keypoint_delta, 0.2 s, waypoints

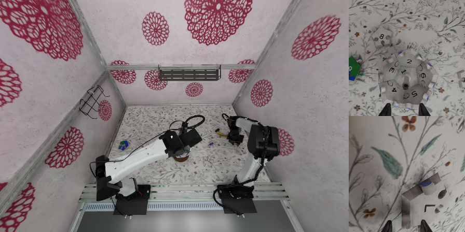R 474 772 354, 37 90 -25, 73 -44 -52, 30. L 39 571 272, 12 85 52, 97 1 -24, 30. Camera 799, 0 77 64, 100 0 0

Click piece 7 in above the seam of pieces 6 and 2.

R502505499504499498497503503 L499500499508499499499500502
